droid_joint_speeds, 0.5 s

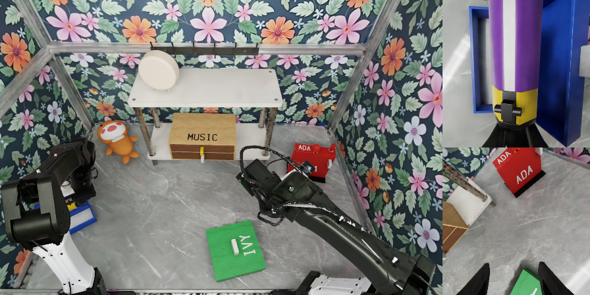R joints 44 70 72 -72 39 90, 250 -214 246, 63 -27 -73, -68 -66 -33, 54. L joints 14 105 77 -63 -20 -112, 307 440 82, -12 35 -93, 83 55 10, 21. Camera -130 -44 883, 64 -1 -76, 0 -100 1

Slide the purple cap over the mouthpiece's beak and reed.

[0.00, 0.00, 0.00, 0.00, 0.00, 0.00, 0.42, 0.00, -0.01, -0.01, 0.01, 0.00, 0.00, 0.89]
